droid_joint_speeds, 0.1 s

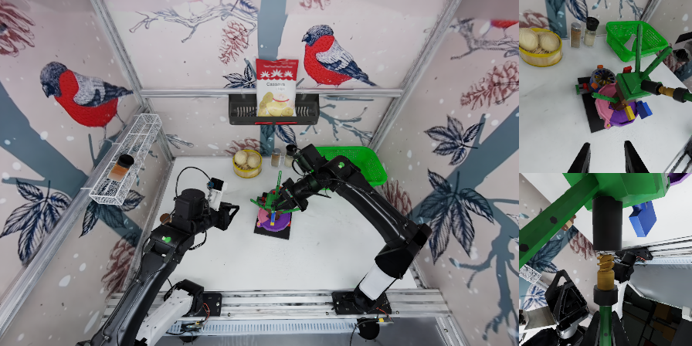R joints 38 98 111 -75 -40 85, 229 12 311, -13 72 -68, -64 -59 -50, 10. L joints -22 48 58 -42 18 -9, 238 157 291, 64 -58 -51, -50 -81 30, 29. Camera -127 74 901, 65 -1 -76, -1 -100 1

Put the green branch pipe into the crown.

[-0.03, 0.00, -0.07, 0.03, -0.01, -0.04, 1.00, 0.00, 0.00, 0.00, 0.00, 0.00, 0.00, 0.70]
